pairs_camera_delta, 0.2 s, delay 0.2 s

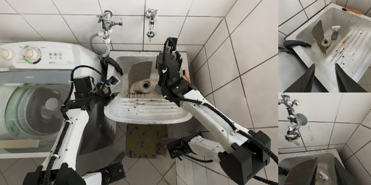R 139 -184 581, 22 -80 56, 98 15 -16, 39. L -129 -13 667, 50 -27 82, 66 74 -16, 49. Camera 1038, 0 -32 -95

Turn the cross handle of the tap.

R: position x=-40 y=-41 z=-47 rotation rx=+10.3 ry=+1.8 rz=+8.4 grip=+1 | L: position x=+4 y=+10 z=+0 rotation rx=-0.5 ry=+2.5 rz=+1.1 grip=+1
